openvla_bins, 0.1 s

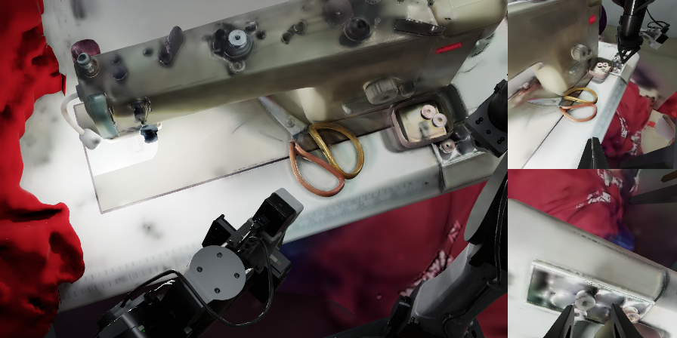R 342 -49 1013, 2 30 95, -74 65 -19, 37. L 38 62 843, 62 -51 59, 73 66 -19, 0. Camera 989, 0 -29 -96

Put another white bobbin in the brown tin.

128 129 130 128 128 128 104 128 128 128 128 128 128 0
